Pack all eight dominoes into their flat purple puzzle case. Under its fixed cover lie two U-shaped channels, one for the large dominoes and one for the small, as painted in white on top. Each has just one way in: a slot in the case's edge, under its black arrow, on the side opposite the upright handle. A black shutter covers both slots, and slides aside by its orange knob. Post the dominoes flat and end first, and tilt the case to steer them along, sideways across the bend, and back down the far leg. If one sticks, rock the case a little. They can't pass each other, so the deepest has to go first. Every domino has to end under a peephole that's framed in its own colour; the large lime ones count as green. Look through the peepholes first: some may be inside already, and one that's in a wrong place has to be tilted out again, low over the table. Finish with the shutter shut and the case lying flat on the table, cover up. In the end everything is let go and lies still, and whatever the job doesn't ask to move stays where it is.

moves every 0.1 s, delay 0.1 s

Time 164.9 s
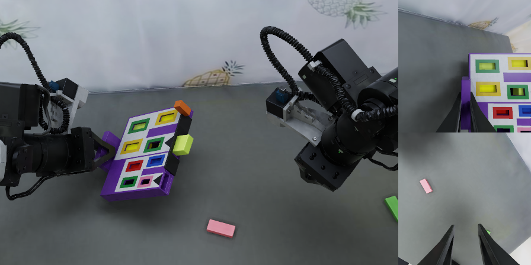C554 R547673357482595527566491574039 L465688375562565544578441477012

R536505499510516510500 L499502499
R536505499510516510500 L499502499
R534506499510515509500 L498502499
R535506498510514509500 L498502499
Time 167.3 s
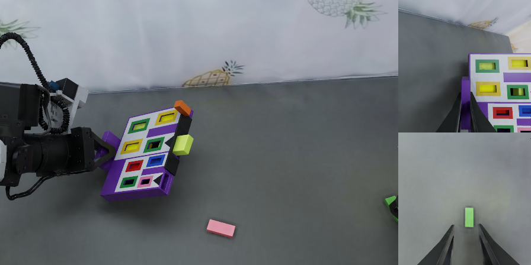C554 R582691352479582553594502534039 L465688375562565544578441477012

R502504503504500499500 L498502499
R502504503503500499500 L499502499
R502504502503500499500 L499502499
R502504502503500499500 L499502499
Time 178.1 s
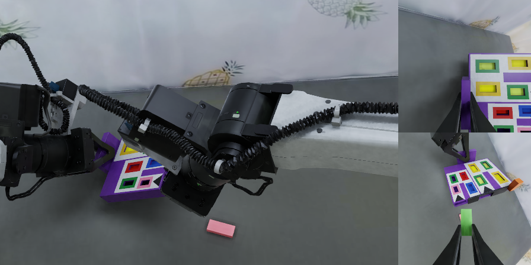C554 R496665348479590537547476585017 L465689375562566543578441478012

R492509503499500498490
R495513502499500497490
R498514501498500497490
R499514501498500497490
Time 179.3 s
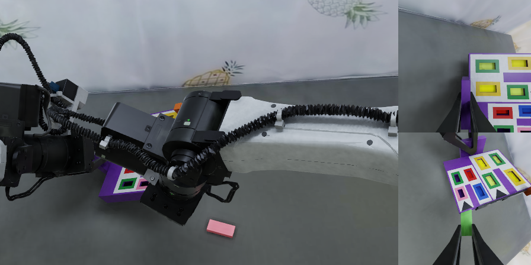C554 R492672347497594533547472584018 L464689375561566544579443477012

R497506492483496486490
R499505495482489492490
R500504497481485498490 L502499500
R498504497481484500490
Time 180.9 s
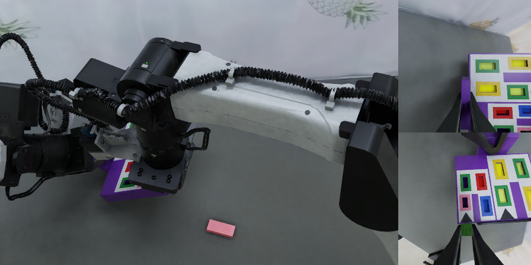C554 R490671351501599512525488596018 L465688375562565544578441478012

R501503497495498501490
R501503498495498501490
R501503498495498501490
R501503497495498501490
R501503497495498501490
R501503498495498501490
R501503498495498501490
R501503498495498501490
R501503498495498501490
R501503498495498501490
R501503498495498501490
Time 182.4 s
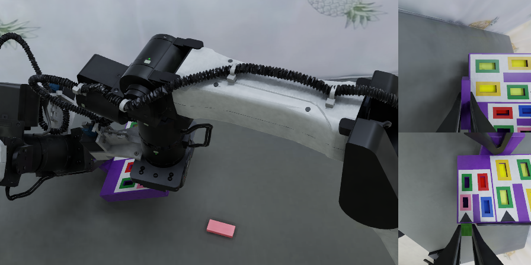C554 R490672351500600508524493597018 L465688375562565544578442477012

R501501498
R501501498
R501502499
R501502499
R502502499499500499514
R502501499499500499513
R502501499499500499511
R502501500
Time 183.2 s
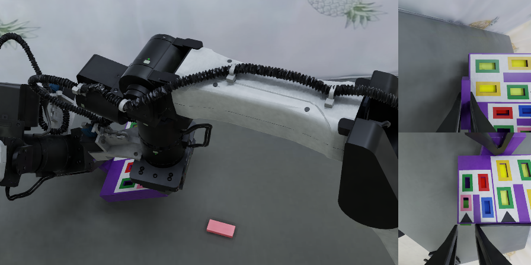C554 R490672351500600507524493597029 L465688375562565544578442477012

R502501500
R502501501
R507498500
R511494499
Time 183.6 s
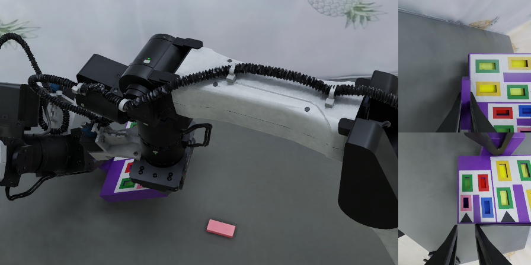C554 R490672351500600507524493597029 L465688375562565544578442477012

R522487496500500501500
R533480493500500503500
R537482491502501510500
R529481493506501521500
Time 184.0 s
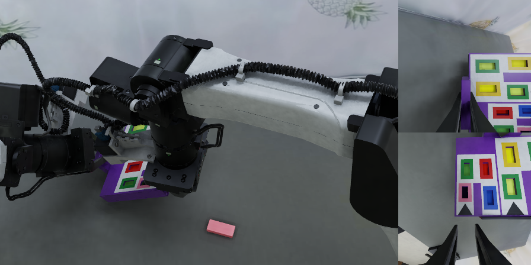C554 R501671349501600505525495597029 L465689375562565544578442477012

R518491495508500527505
R506499499508500531505
R497506502509500533505
R493508504509499534500
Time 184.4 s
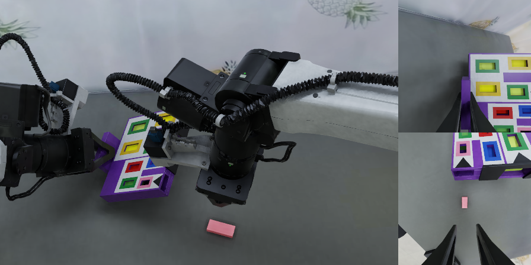C554 R510674346484598508527497596035 L465689375562565544578442477012

R492506504510499534500
R490503505511499535500
R489503505511499535500
R489503505511499534500
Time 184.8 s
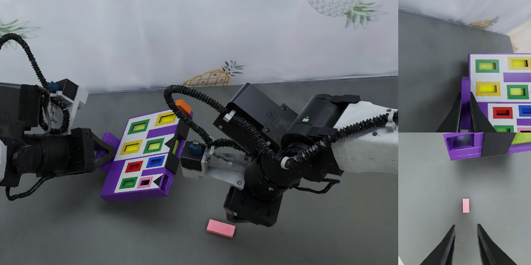C554 R515682344462592511530501595036 L465689375562565544578442477012

R486503507511498530505
R484501508510498525505
R482498509510498522500
R483491508509498518500
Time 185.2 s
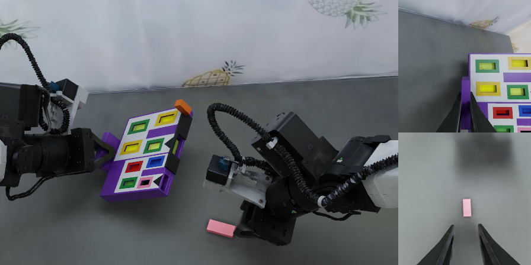C554 R516690344447584514530503595040 L465689375562565544578442477012

R485492507508498514500
R487493506507498511500
R490498505505499509500
R493503502504499507500
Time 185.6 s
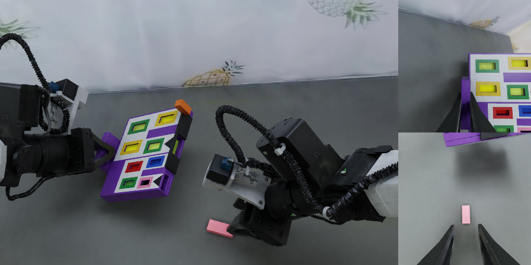C554 R514690345441579517530501596040 L465689375562566543578442477012

R494504502503499506500
R494504501503499506500
R494503502503499506500
R495502501503499506500
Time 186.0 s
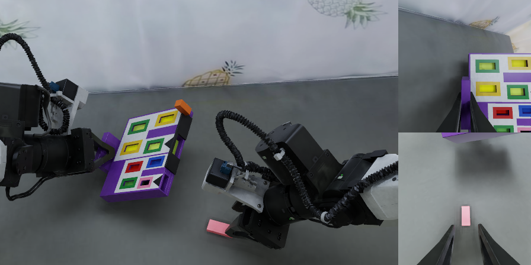C554 R514693345441579517530501596040 L465689375562566543578442477012

R495499501503499506500
R495497501503499506500
R495496501503499506500
R496496501502499505500
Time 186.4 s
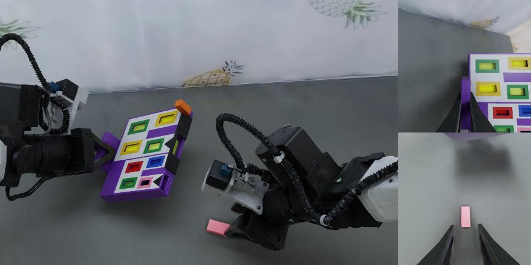C554 R513693345440578518529501596040 L465689375562566543578442478012

R496497500502499505500
R497497500502499504500
R497497500502499504500
R497497500502499505500
R496497500502499505500
R497497500502499505500
R496497500502499504500
R497497500502499504500
R497497500502499504500
R496497500503499504500
R496497500503499504500
R497497500502499504500
R497497500502499504500
R496497500503499505500
R496497500503499504500
R496497500502499504500
R497497500502499504500
R497497500502499504500
R497497500502499504500
R497497500502499504500
R497497500502499504500
R497497500502499504500
R497496500502500504500
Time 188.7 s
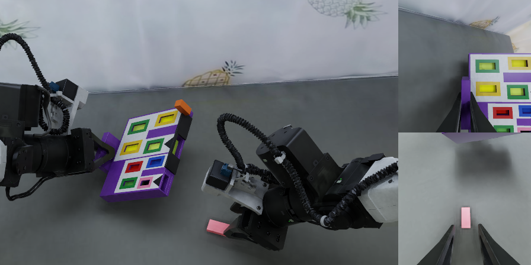C554 R513694345439577517529501596040 L465689375562566543578442478012

R497496501502500503500
R497495501502500503500
R498495501
R498496501
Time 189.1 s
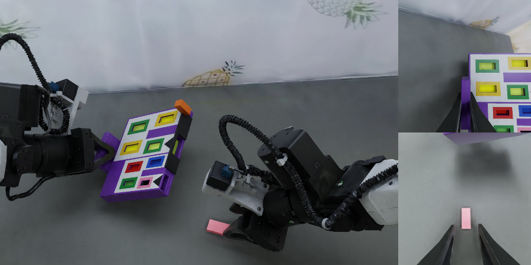C554 R513694345438576518529501596040 L465689375562566543578442478012

R499496500
R498501500
R498505500
R498511500
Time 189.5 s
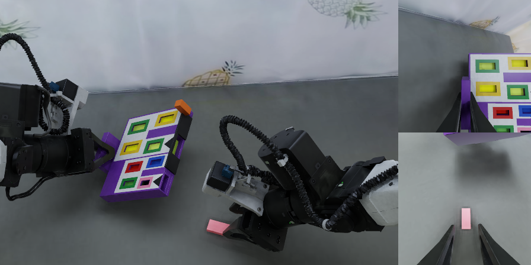C554 R513694345437576518529501596040 L465689375562566543578442478012

R497516500
R497515500
R496510501
R495505503502500503494
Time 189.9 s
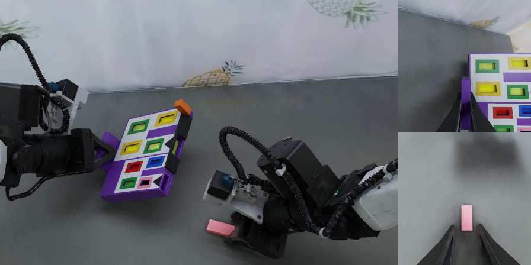C554 R513700345438577518529501596039 L465689375562566543578442478012

R495503503502501503494
R497503501501500502462
R499503499500500501465
R500503498499500500483
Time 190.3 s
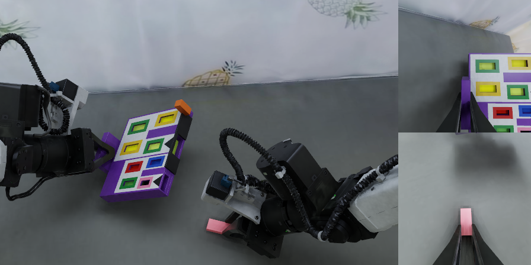C554 R512700346436575519529500596018 L465689375562566543578442478012

R501503497499501499483
R501503497499501499483
R501503498
R502503499
R502503499
R502503498
R501496498
R501490498
R501474498
R501458499
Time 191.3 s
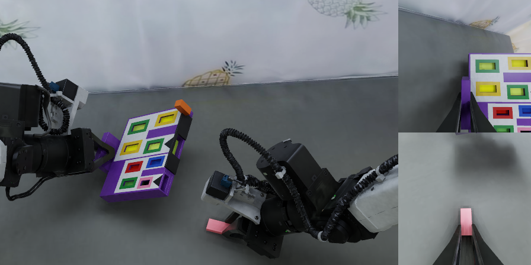C554 R513700345437576518529501596018 L465689375562566543578442478012

R497438502502504497490
R496428503502506493490
R499436500503511485490
R505449498502516479490
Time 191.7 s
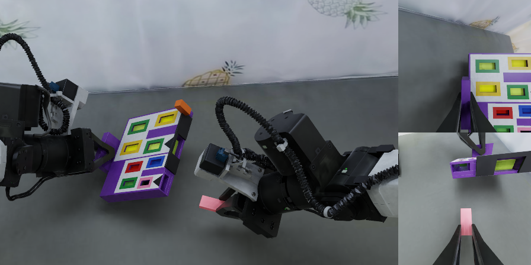C554 R506674347437574524529494595017 L465689375562566543578442478012

R510467498502520475490
R513477501503522474490
R508488505504521475490
R505495506504519478490
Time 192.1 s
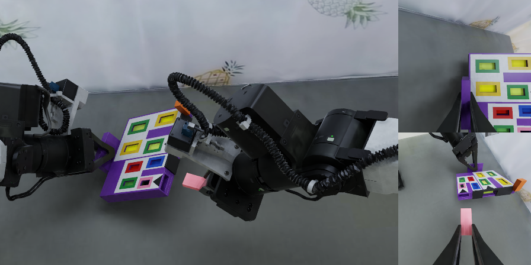C554 R502665346454583533539485591017 L465689375562566543578442478012

R505495507504516483490
R504496507504512489490
R502495506503509493490
R500496505503507495490
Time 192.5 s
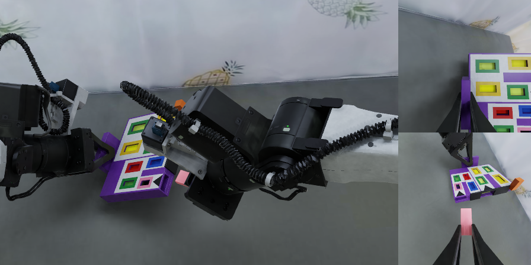C554 R500666347465586537543480588017 L465689375562566543578442478012

R497495503503506496490
R496495503503505497490
R496494503503505497490
R496494503503505497490
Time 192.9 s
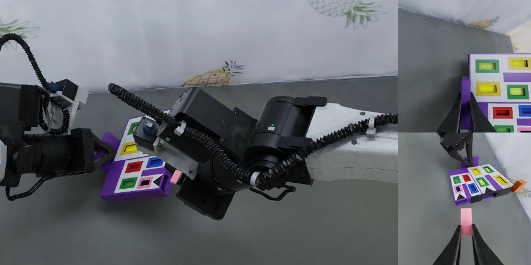C554 R498666348466586537544480588018 L465689375562566543578442478012

R497494503503505497490
R499494502503504498490
R502494502503504498490
R503493502504504498490
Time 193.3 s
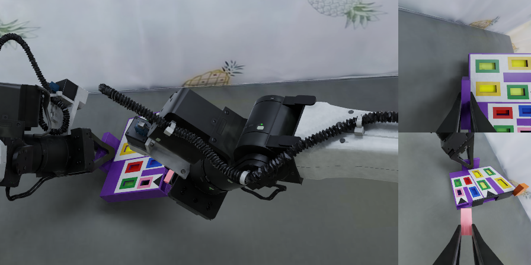C554 R496666348466587537544480587018 L465689375562566543578442478012

R503493502503504498490
R503494502503504498490
R503494503503504498490
R503494502503504498490
R503494502503504498490
R503494502503504498490
R503494503503504498490
R503494502503504498490
R503494502503504498490
R503495502503503498490
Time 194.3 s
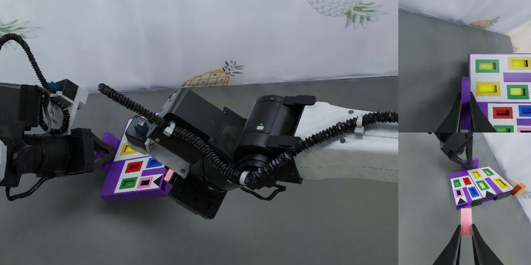C554 R496666348467586538545479587018 L465689375562566543578442478012

R503495502502503498490
R503495502502503498490
R503495502502503498490
R503496502502503498490
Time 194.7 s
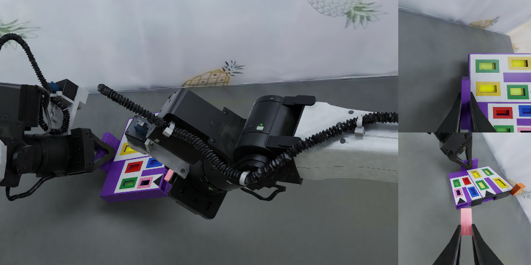C554 R496666348467586538545479587018 L465689375562566543578442478012

R503496502502503498490
R503496502502503498490
R503496502502503498490
R503496502502503498490
R502496502502503498490
R502497501502502499490
R502499500
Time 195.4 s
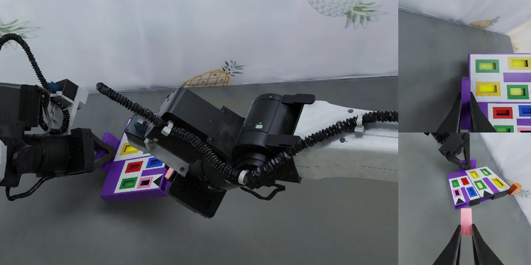C554 R496665348468586540546477586018 L465689375562566543578442478012

R502500500
R502500500
R499503500500500498490
R496506501
R496511501499500497490
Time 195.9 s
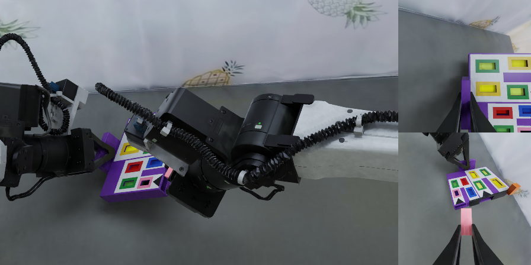C554 R496665349469586540546477586018 L465689375562566543578442478012

R497513500499500496490
R498513500499500496490
R498512500499500496490
R498511498499500497490
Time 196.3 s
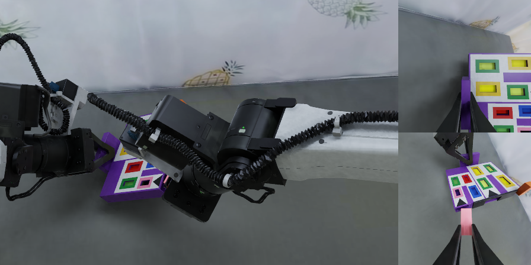C554 R496670349473588538545476586018 L464689375562566544578442478012

R497511496499501497490
R496510491499502496490
R495510488498503496490
R497508488495504491490 L501498500
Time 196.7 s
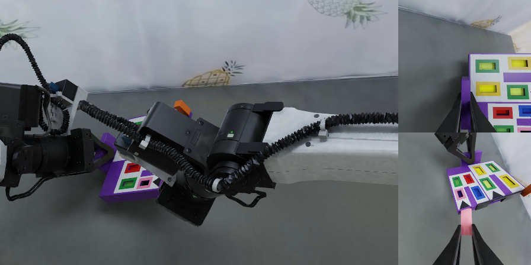C554 R494672348475589539546475585018 L464689375561566544579443478012

R498506489492504488490 L501498500
R497506489488504483490 L502498500
R497506489486503481490 L502498500
R498505492484495485490 L502497500
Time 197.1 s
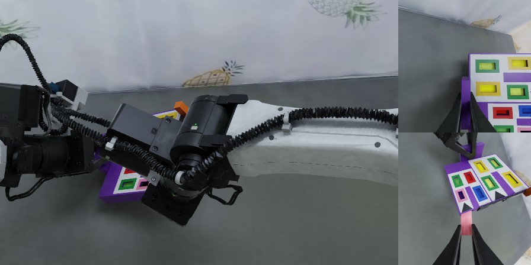C554 R491672348494594535547472584018 L464689375560567544579443478012

R500503494483488492490 L502497500
R500503496482485497490 L503497500
R498503497483484500490 L503497500
R497503497486485500490 L503497500
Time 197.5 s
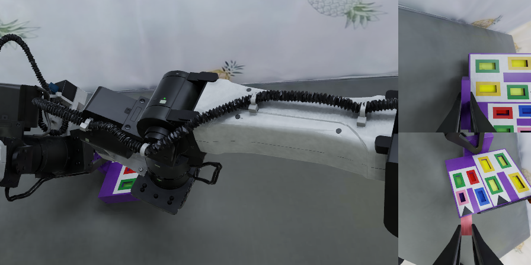C554 R491672349495597524539479590018 L464689375560567544579443479012

R498503498488486500490 L503497500
R498502499489487501490 L503497500
R499502500490489501490 L503497500
R499501500492491501490 L503497500
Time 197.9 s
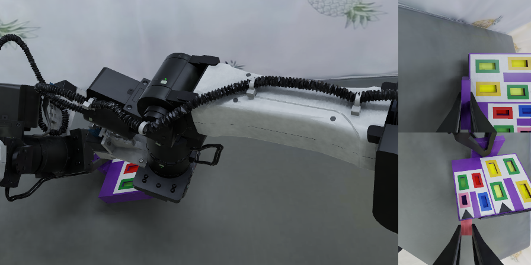C554 R490672350493598516530486594018 L464689375560567543579442480012

R499501500493492501490 L502497500
R500501499494494501490 L502497500
R500501499495495501490 L502497501
R500501499496496501490 L502497501
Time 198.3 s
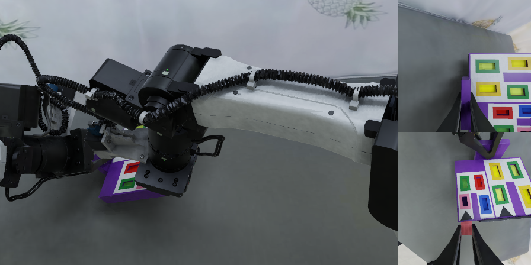C554 R490672351492599513526489596018 L464689375561567543579442480012

R500501499496497500490 L502497501
R500501499496498500490 L502497501
R500501499496498501490 L502497501
R500501499496498501490 L501498501
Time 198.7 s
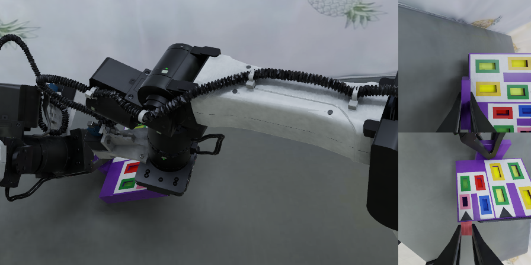C554 R490672351492599513525489596018 L464689375561566543578441479012

R500501499496498501490 L501498501
R500501499496498501490 L501498501
R500501499497498501490 L501498501
R500501499497498501490 L501498501
R501502499497498501490 L501498501
R501502499497498501490
R501501499497498501490
R501502499496498500490
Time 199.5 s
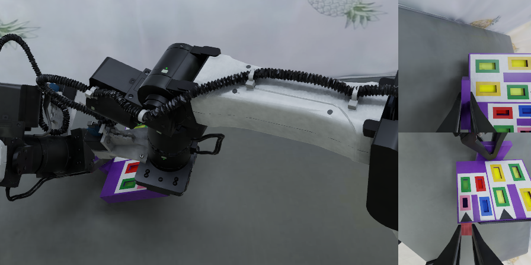C554 R490672351492599513525490596018 L465689375562566543578441478012

R502502498496498500490
R501501499497498501490
R501501499497498501490
R501502499497498501490
R501502499496498500490
R501502498496498500490
R501502499497498501490
R501501499497498501490
R501502499497498501490
R501502498496498500490
R501502499496498500514
R501501499496498500513
R501501500497498501511
R502503499496498500500
R503504499496498500500
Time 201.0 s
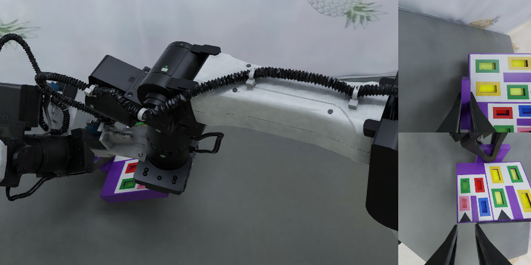C554 R489671351492599513525489596029 L465689375562566543578442478012

R503504500496498500500
R508501498496498500500
R513497497496498500500
R526491495496498500500
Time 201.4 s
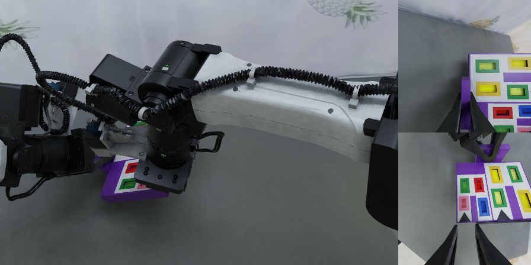C554 R489671351491599513525490596029 L465689375562566543578442478012

R538483492497498500500
R546479501498497507500
R545476510500496515500
R530482509500496514500
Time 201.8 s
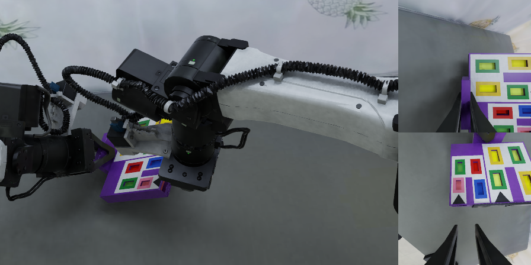C554 R503669352492599511526492596029 L465689375562566543578442478012

R513493517501494519505
R500503523502491523505
R501510527502489527505
R500505534504490531500
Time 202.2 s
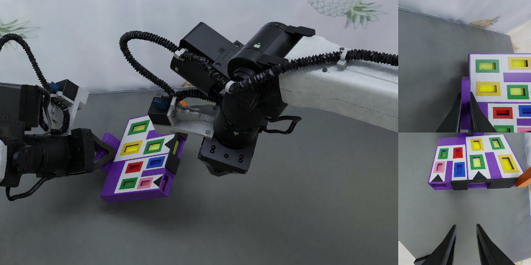C554 R510671360478597510527496596035 L465689375562566543578442478012

R494498536506489534500 L499500501500500502490
R490495535508488536500 L498500502500499504490
R490494534509487536505 L496500503501498509490
R491494533509487536505 L494501505501497514490
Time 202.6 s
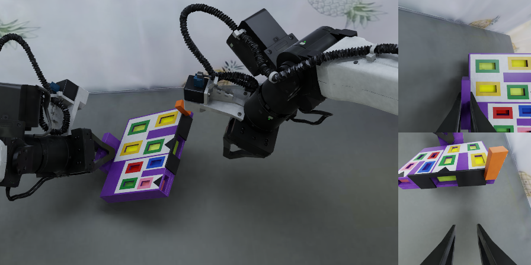C554 R514677373451587511526502597039 L465689375560567543579443478012

R491492534510487536505 L491501509502495520490
R491495534510487535500 L487501513502493524490
R490503531508487533500 L484500516504492527490
R490507527507487531500 L481500516504491529490
